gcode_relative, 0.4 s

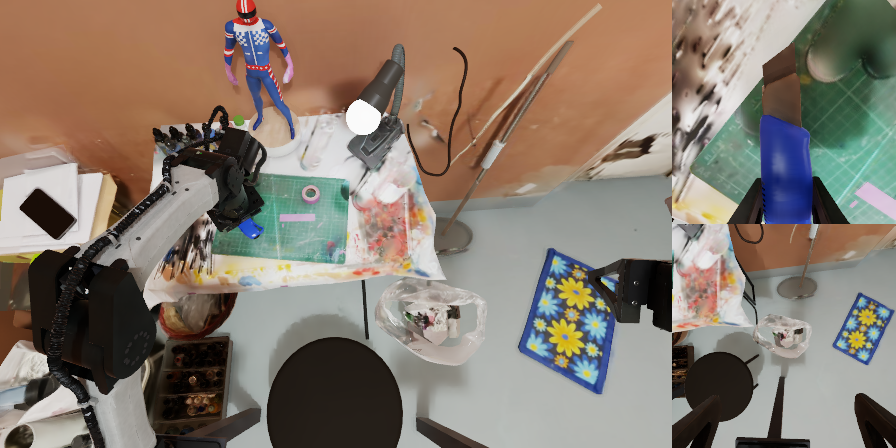R 277 -348 313, 47 3 -88, 3 -100 -1, 94. L 460 238 50, 17 14 -98, 63 -77 -1, 33. Camera 156 14 712, 41 2 -91, 5 -100 0

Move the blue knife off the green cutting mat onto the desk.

T2 G91 G1 X7.2 Y47.9 Z0.7 A0.1 B0.0 C-9.9 S17.6
